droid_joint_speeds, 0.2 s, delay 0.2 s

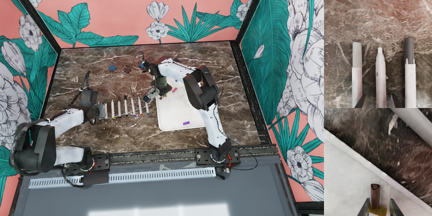R joints 37 126 99 -62 1 -96, 344 -59 26, 1 0 -100, 75 66 1, 25. L joints -15 72 26 -16 -10 -19, 264 281 20, 47 9 -88, 17 -99 -1, 29. Camera -193 -45 888, 47 -1 -88, -6 -100 -2

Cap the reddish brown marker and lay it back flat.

[-0.01, 0.00, 0.00, 0.00, 0.00, -0.01, 0.71, -0.01, 0.03, -0.01, 0.00, -0.01, -0.02, 0.67]
